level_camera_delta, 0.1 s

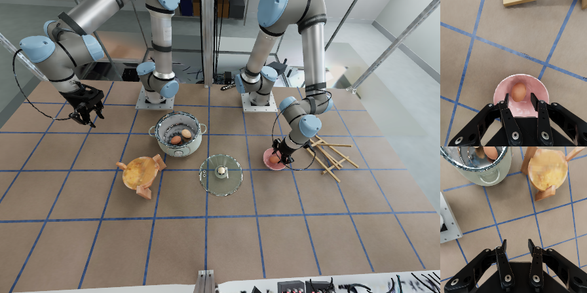R -533 582 455, -3 99 -10, -23 -10 -97, 56. L 359 744 375, -2 100 4, 39 4 -92, 56. Camera 807, 5 86 50, 100 -6 0

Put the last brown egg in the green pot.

R500500500500500500499 L499519501500500500499
